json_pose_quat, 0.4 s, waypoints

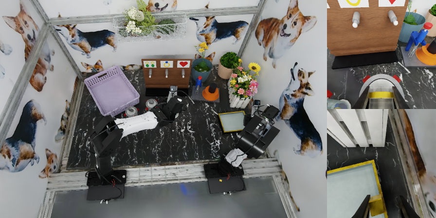R 266 -510 49, 59 -11 -80, -19 -98 0, 39. L 355 -73 180, 86 -22 -45, -23 -97 4, 30. Camera -197 1 977, 52 -1 -85, -6 -100 -2
{"right": {"position": [0.266, -0.510, 0.049], "rotation": [0.029, 0.944, -0.090, 0.317], "gripper": 0.039}, "left": {"position": [0.355, -0.073, 0.180], "rotation": [0.078, 0.848, -0.088, 0.517], "gripper": 0.030}}

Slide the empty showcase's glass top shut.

{"right": {"position": [0.271, -0.514, 0.056], "rotation": [0.032, 0.942, -0.086, 0.324]}, "left": {"position": [0.356, -0.072, 0.183], "rotation": [0.081, 0.846, -0.089, 0.520], "gripper": 0.018}}
